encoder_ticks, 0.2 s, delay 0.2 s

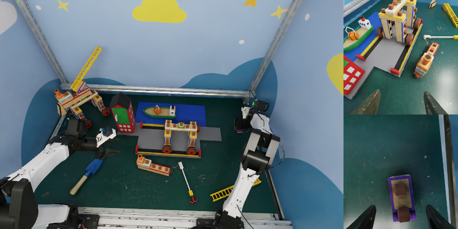R joints -22 130 103 -39 -10 -18, 504 -485 42, 44 -1 -90, -4 -100 -1, 68. L joints -3 77 48 -31 51 52, 289 161 151, 28 -79 -54, -94 -34 1, 61. Camera -115 -76 901, 62 -1 -78, 3 -100 3
1801,3529,3222,1607,1938,1843,68,2010,2922,2595,1700,2633,2641,61

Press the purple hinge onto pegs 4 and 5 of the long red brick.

1808,3563,3235,1640,1948,1851,68,2010,2922,2595,1700,2633,2641,62
